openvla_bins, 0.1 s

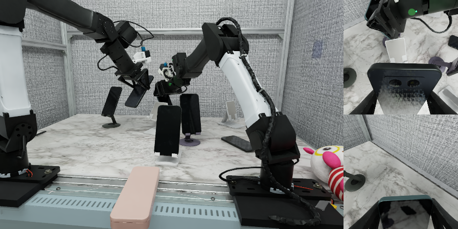R -47 -102 1018, -54 28 79, 79 -15 59, 71. L -120 -108 813, 43 65 63, 75 14 -65, 73. Camera 276, 0 -98 -22

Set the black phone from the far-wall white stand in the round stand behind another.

128 130 128 127 128 128 159 128 128 128 128 128 128 160
